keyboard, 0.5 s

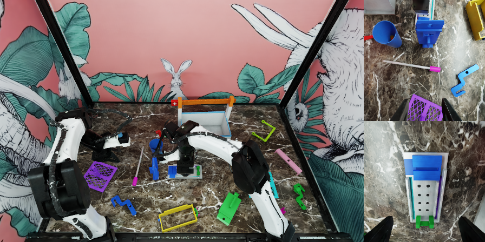R 27 817 434, 1 100 0, 1 0 100, 88. L -242 704 415, 50 87 4, 8 0 -100, 41. Camera 887, 1 76 64, 100 -1 0

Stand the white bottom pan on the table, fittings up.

R> d1 f31 s1 L> x1
